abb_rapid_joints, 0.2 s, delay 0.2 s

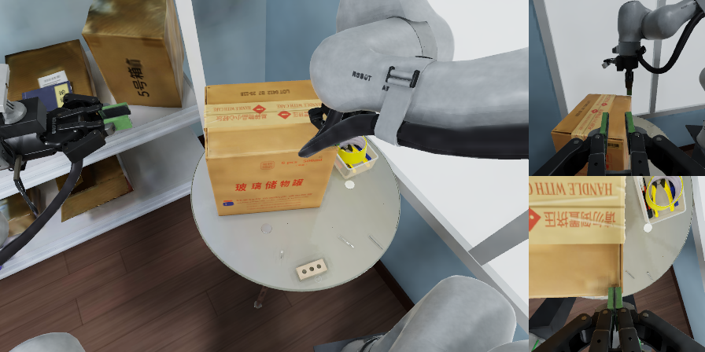R joints 37 -26 -33 -140 -15 117 17, 424 -228 292, 0 0 -100, -4 -100 0, 4. L joints -64 -80 79 -146 -17 128 95, 432 161 420, 13 -99 0, -99 -13 0, 25. Camera 8 2 838, 54 -11 -84, -18 -98 1
T_ROB_R: MoveAbsJ [36.5,-25.9,-33.2,-139.8,-15.4,116.7,17.2], vmax, fine, tool0;
T_ROB_R: g_MoveTo 4.4;
T_ROB_L: MoveAbsJ [-64.0,-80.0,79.1,-145.8,-16.8,128.3,95.1], vmax, fine, tool0;
T_ROB_L: g_MoveTo 25.0;

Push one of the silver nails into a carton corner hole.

T_ROB_R: MoveAbsJ [36.9,-24.4,-34.0,-140.1,-15.0,119.0,16.7], vmax, fine, tool0;
T_ROB_R: g_MoveTo 0.4;
T_ROB_L: g_MoveTo 25.4;
